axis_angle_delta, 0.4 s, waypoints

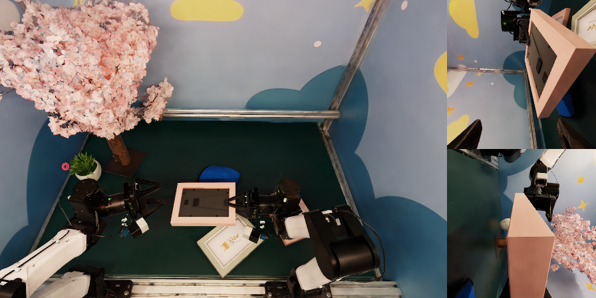R 220 -92 173, 0 100 -1, 4 1 100, 19. L 228 121 214, 30 -95 -6, -11 3 -99, 83. Camera -130 -75 868, 64 0 -77, 1 -100 0

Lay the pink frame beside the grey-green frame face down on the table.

right position: 0.0 0.0 0.4; rotation: 0.19 -0.97 -0.15 1.8; gripper: 0.0
left position: 1.5 -2.5 1.5; rotation: 0.16 0.92 0.35 29.1; gripper: 5.6
